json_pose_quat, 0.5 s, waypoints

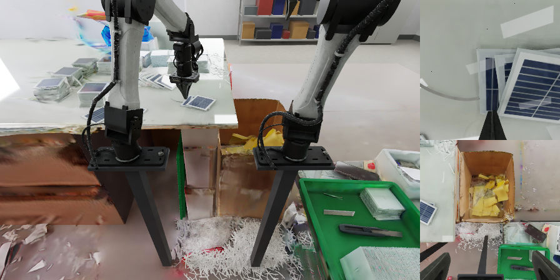R 272 -272 1104, 47 -1 -88, 1 -100 1, 92. L 333 99 814, -3 2 -100, -30 -95 -1, 0. Camera -413 4 1205, 77 0 -64, 0 -100 0
{"right": {"position": [0.272, -0.272, 1.104], "rotation": [0.005, 0.970, 0.008, 0.244], "gripper": 0.092}, "left": {"position": [0.333, 0.099, 0.814], "rotation": [0.007, -0.989, 0.150, 0.018], "gripper": 0.000}}

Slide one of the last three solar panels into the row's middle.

{"right": {"position": [0.272, -0.271, 1.104], "rotation": [0.004, 0.969, 0.006, 0.245], "gripper": 0.093}, "left": {"position": [0.340, 0.100, 0.806], "rotation": [-0.011, -0.993, 0.116, 0.010]}}
